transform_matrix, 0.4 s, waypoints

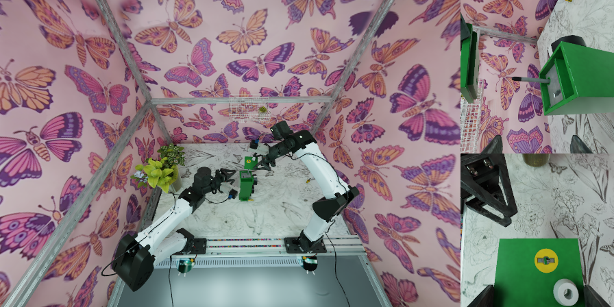R 306 -47 328, 8 67 -74, 99 -12 1, 75. L 268 62 259, 52 -80 -29, -34 11 -93, 56. Camera -114 77 889, 65 0 -76, -1 -100 0
right matrix: 0.084 0.993 0.082 0.306 0.736 -0.117 0.667 -0.047 0.672 0.005 -0.741 0.328; gripper: 0.075
left matrix: -0.781 -0.341 0.523 0.268 -0.586 0.112 -0.802 0.062 0.215 -0.933 -0.287 0.259; gripper: 0.056

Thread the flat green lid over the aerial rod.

right matrix: -0.002 1.000 -0.009 0.288 0.718 0.008 0.696 -0.032 0.696 -0.005 -0.718 0.309; gripper: 0.034
left matrix: -0.780 -0.344 0.523 0.268 -0.587 0.110 -0.802 0.062 0.219 -0.933 -0.287 0.259
